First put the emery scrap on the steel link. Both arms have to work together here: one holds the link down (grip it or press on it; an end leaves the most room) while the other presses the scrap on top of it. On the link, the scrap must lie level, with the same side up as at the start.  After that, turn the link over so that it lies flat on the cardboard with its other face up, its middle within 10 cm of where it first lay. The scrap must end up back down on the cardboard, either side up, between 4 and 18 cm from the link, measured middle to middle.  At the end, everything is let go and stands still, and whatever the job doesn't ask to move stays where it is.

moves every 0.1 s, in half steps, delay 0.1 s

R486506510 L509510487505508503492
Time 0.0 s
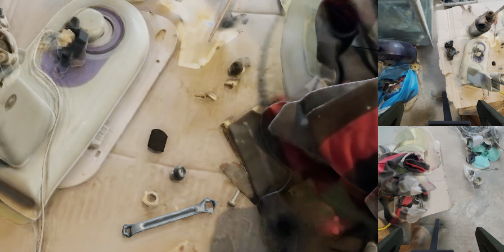C568 R592628271517589542592501461092 L427629340517590540593499462092

R470512520498498500500 L516520475510516506492
R451520533498496500489 L526526463517526508483
R440522540498498500489 L528520454523532511487
R447520534498502500495 L525516459521528511494
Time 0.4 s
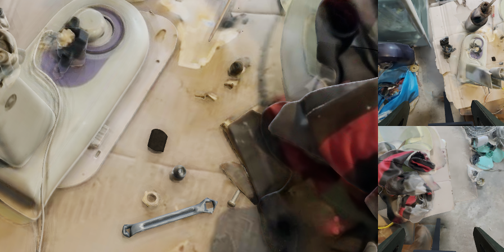C568 R587630276514590541594501465084 L431634336520589541589501454075

R447520534498504499492 L521518462519528512486
R445522537498504499492 L520522466519526512486
R438528542496504499500 L522526464520528514494
R441530544494504500491 L522524464522528513487
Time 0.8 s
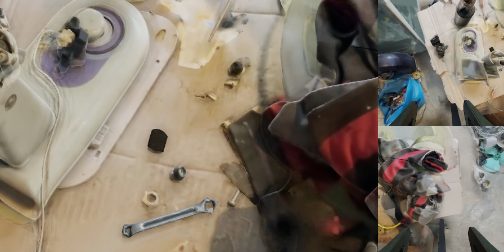C568 R576633282513590541595501469074 L436639328523586545580510441059

R441532546494506500491 L522522464522528513487
R441530546496506499500 L520524464522528513494
R439528546498504499491 L520524466522526513486
R439528544498504500491 L520524466521526511486
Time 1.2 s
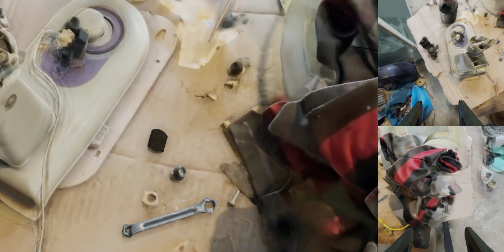C568 R564639290511592538596500472063 L441645321526583549568520430043

R438526547498504500500 L521524468521526511494
R436524549498504499492 L519524468521524511487
R435518554501502498492 L519524470521524511487
R436508557506502499500 L519524470523522511493
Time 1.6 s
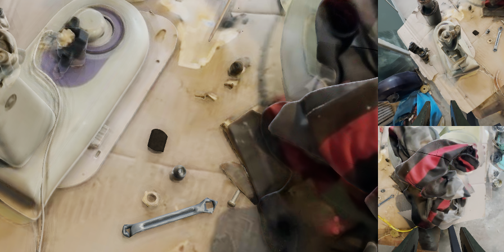C568 R552646297510594533597499475051 L445650314531580551554530421023

R436504557506502500491 L520522472523522511480
R434504558506502500491 L520522474523520509480
R432508558504500501500 L519522477522516507500
R432512556504500499491 L522522482522516505500
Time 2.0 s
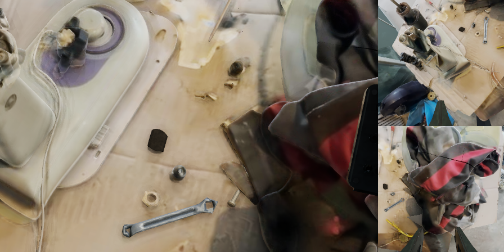C568 R541650304509595531597499477041 L450656307535577552536541416000

R432516556504500499491 L524520490522516505500
R431518554504500499500 L525522494522516505500
R434526550504498501500 L529522499522520507500
R435532543 L532524504523522509500
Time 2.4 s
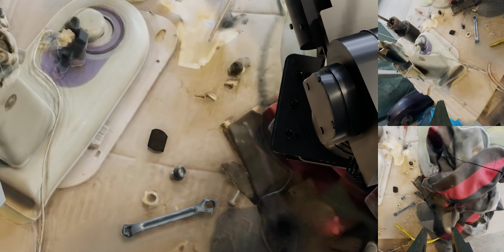C568 R530656312508595529598498480032 L455661303540574555524549416000

R436538539504498501500 L535526508523526511500
R435542537502496501500 L536530505522528513500
R437544537 L536532503522530515500
R437548535502496501500 L536530503520532515500
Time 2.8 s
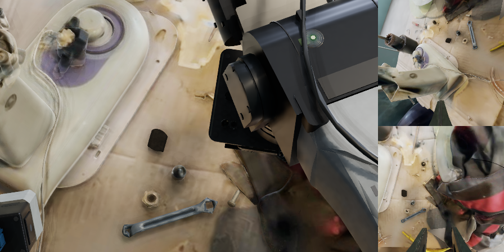C568 R520665317507596528599498483032 L462666304545569556513557419000

R434548533502496501500 L536532503521532517500
R434548533502496501500 L539532500520534515500
R434550531500496502500 L539534498518534516500
R432550534500496502500 L538536497518534516500
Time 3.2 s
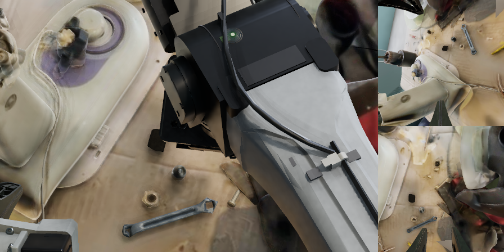C568 R510677321506596526599497487032 L469672305550566557496567426000

R430550534501496504500 L540536496518536516500
R432550532503494503500 L538536497518536516500
R440554525503496505500 L546540495521540517500
R448560521503496505500 L554544495523544517500
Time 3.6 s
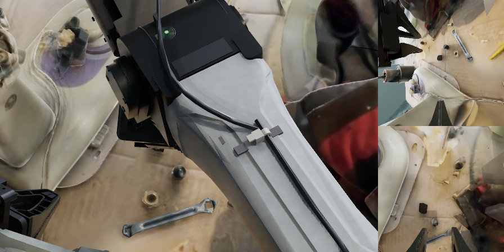C568 R502686325506597525599497490032 L476678305554564554481572433000

R465554515 L557554496524548521500
R477546506 L550554496524546523500
R485532500 L534538496517536518500
R490524492 L526532496514530513500
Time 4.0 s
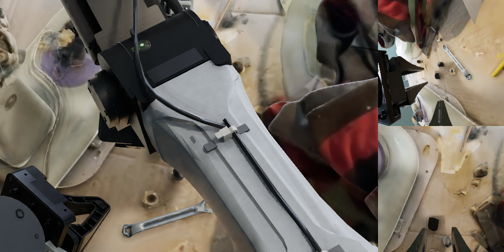C568 R498693328504596527600499491032 L485686305560563550463577448000

R490520492 L527526499510522508500
R490518492 L523530500508520508500
R490518492 L518526499506516507500
R490518492 L515514500505512503500
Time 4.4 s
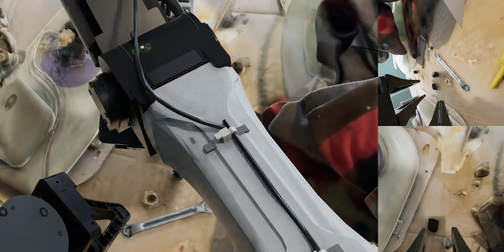C568 R498694328503596527600499491032 L489690306562563547454577456000

R492516492 L510514499502508501500
R494510493 L509512502
R498504499 L507516504
L507516504
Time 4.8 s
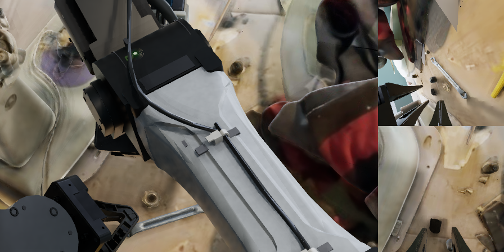C568 R497696327503597526600499491032 L490693306562563546452577459000

L507516504
L507512502
L504506501
L504500499
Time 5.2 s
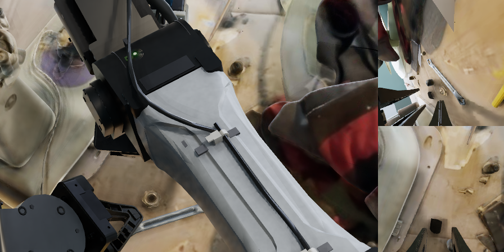C568 R497696327503597526600499491032 L491696306562564546451577459000

L504498499
L504498499
L504498499
hold
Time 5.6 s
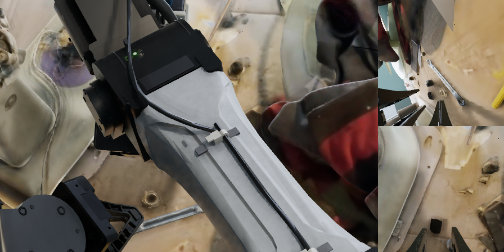C568 R497696327503597526600499491032 L491695306562563546451577459000

hold
hold
hold
R493504498
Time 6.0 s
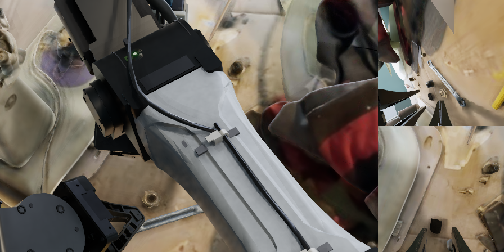C568 R497696327503597526600499491032 L492695306563563545451577459000

R488508493
R489512490
R493516489
R498516492
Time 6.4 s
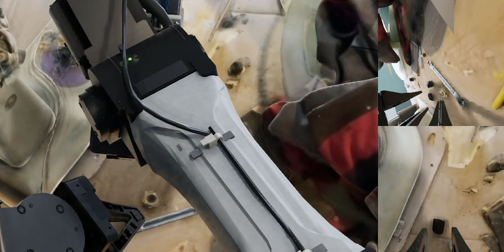C568 R496697326503596526600499492032 L492695306563563545451577459000

R503516495
R501510496
R500508498
R499504502
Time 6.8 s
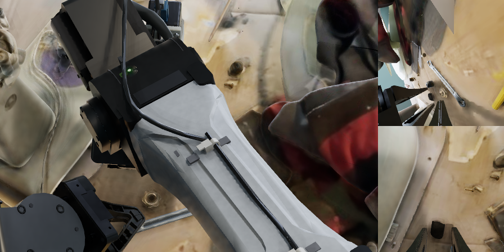C568 R496700325503597526600499492032 L492695306563563545451577459000

R499506502
R498508500
R500510498
R500512498
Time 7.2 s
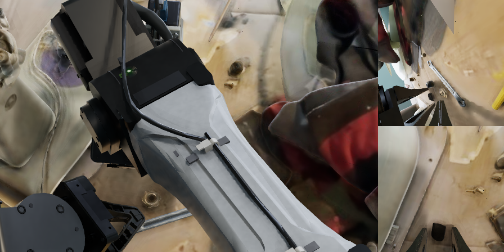C568 R496701326503596526600500492032 L492695306563563545451577459000

R501514496
R501516496
R502516493
R502516493
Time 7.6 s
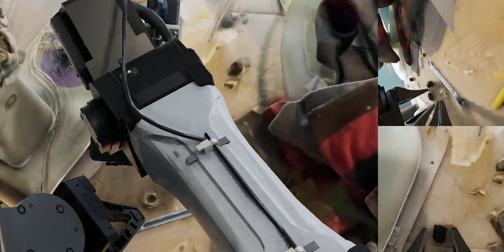C568 R495701326502596527600500492032 L492695306563563545451577459000

R502516491
R502516491
R502516491
R504516491
R502516491
R502516491
R504516491
R502516491
R502516491
R502516491
R502516491
R502516491495500497495
R502516491495500497495
R504514493495500497494
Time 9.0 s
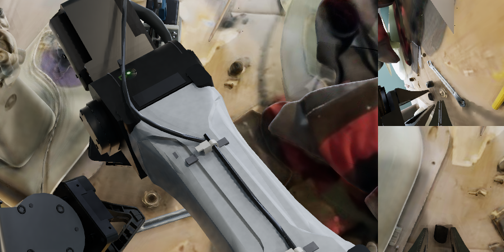C568 R495701326502596528600501491028 L492695306563563545451577459000

R506514492495500497494
R506514492495500497494
R506514492495500497494
R507514494495500497494
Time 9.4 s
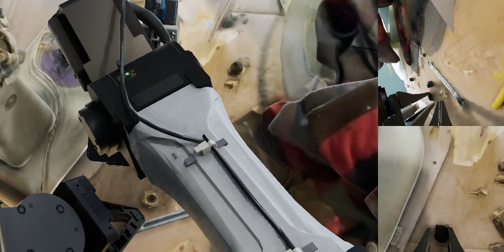C568 R495701326502596528600501491021 L492695306563563545451577459000

R507514494495500497494
R507514494495500497494
R505514495497500497494
R505514495497500497495
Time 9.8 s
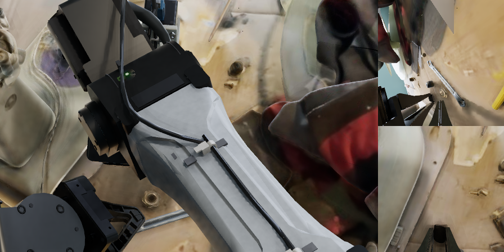C568 R494701326501596528600501491016 L492695306563563545451577459000

R507514494495500497507
R507514494
R505512497
R502502501
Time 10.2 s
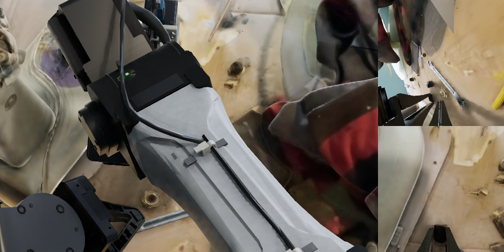C568 R494701326501596528600501491016 L492695306563563545451577459000

R501492506
R500486508500500498500
R499480511
R497472513504500501500
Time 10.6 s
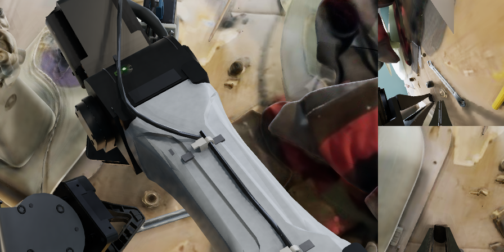C568 R494701326502596526600500491016 L492695306563563545451577459000

R498462515505500503500
R496452516507500502500
R493444520509500504500
R493438520509500504500
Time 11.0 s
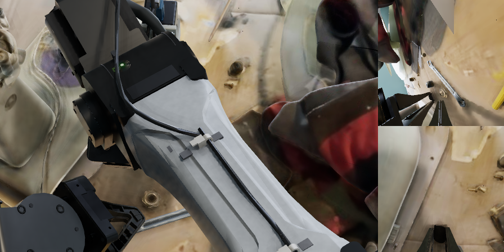C568 R495701325504597523600498492016 L492695306563563545451577459000

R495434520510500506500
R490434525514500507500
R489434530517500508500
R487434530517500508500
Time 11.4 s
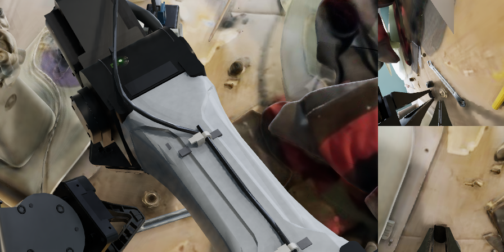C568 R496700324506598520600496492016 L492695306563563545451577459000

R487434530517500508500
R487434532517500508500
R487436530517500508500
R490446525514500507500
R496460516510500506500
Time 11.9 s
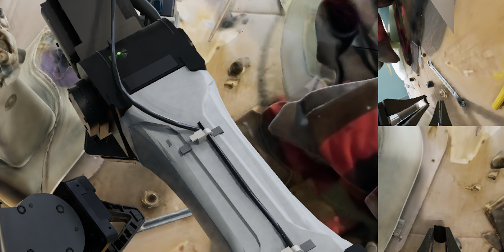C568 R495697326504597523600498492016 L492695306563563545451577459000

R499464511509500504500
R500468506507500502500
R501472504
R501480506
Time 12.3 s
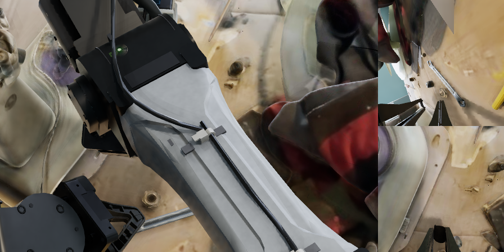C568 R494694327503597526600499491016 L492695306563563545451577459000

R501490504
hold
hold
hold
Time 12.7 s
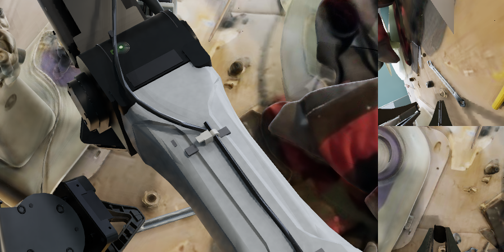C568 R494693327503596527600500491016 L492695306563563545451577459000

R503502497500506500500 L502498493500500500507
R504502493500512500500 L503496487
R508504483498524500500 L501500487
R513506476498536500500 L499504490
R514512467498546499500 L496510493
R516520457496552499500 L497516495
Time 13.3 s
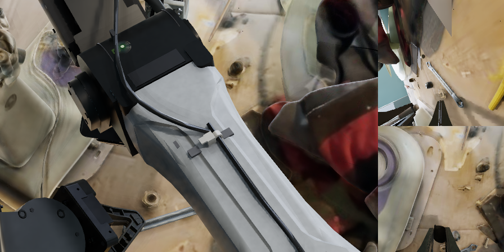C568 R495691327505596528598501480016 L492696305563563545451577460000

R515526453496556499500 L499518494
R516526450496558499500 L500516494
R517522452496558499500 L501512496
R517520454496560499500 L501510496
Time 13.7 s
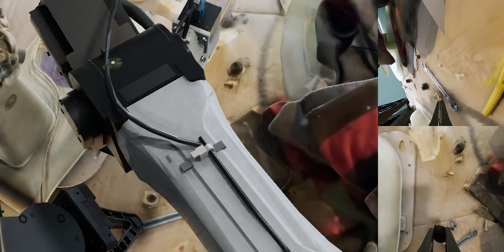C568 R498692321512596525588501453016 L492698305563563545451577460000

R515520455498560499500 L500512494
R515522455498560499500 L500514494
R512522464497544497500 L499510494
R512520466497540497500 L499510494
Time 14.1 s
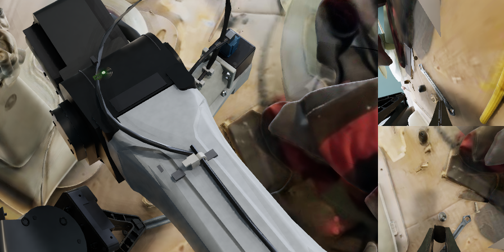C568 R499692317517596521574501433016 L492700305563563545452578460000

R512520466497538497500 L499508494
R512520466497536497500 L499510494
R509520471497526497500 L498510492
R509520471497526497500 L496510493
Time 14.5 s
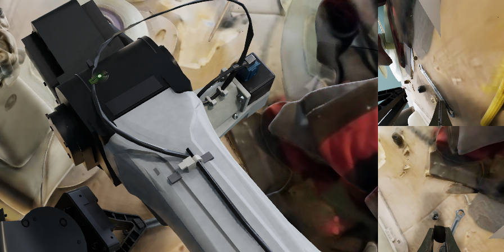C568 R501692315520596518562501421016 L492700306564562546452578460000

R509518469495526497500 L496508493
R510520465495530495500 L496508493
R508520467495526497500 L496508491
R505520472497520497500 L496508493
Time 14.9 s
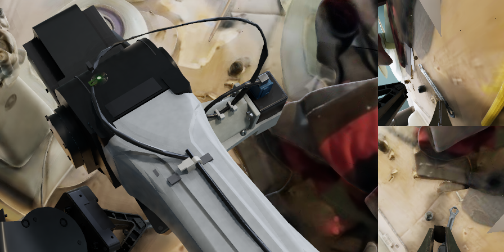C568 R502693312523596514550501413016 L492700306564562546453578460000

R504518476495512495500 L496508493
R503518479495506495500 L497508495
R501516481495502497500 L497508495
R500516484 L497508497
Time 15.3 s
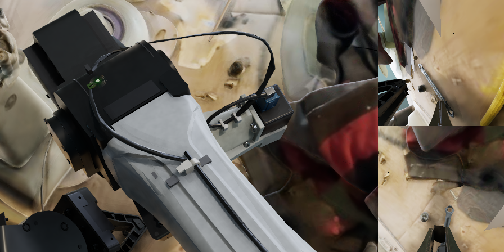C568 R502693311523596513546501411016 L492700306563562547453579460000

R500516484 L497508497
R501514487 L497506497
R500510492 L497506497
R501508496 L497506497
